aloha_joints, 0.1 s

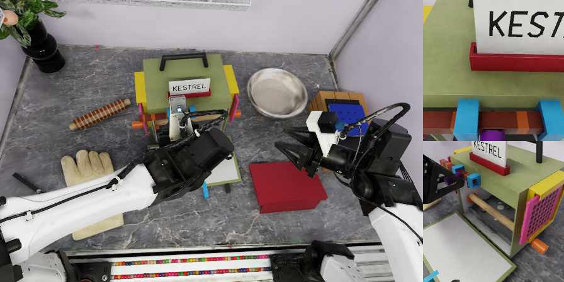R joints -10 53 39 -22 -61 -32, 264 -204 238, 54 79 -28, 82 -57 -1, 41. L joints -59 95 67 -21 -57 -43, 327 36 194, 90 12 -42, 13 -99 0, 37. Camera 12 22 734, 44 -10 -89, -5 -99 9
[-1.032, 1.651, 1.177, -0.362, -0.989, -0.756, 0.40, -0.181, 0.920, 0.685, -0.379, -1.070, -0.555, 0.45]

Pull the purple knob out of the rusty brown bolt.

[-1.032, 1.651, 1.176, -0.361, -0.989, -0.756, 0.40, -0.181, 0.920, 0.685, -0.379, -1.070, -0.554, 0.44]
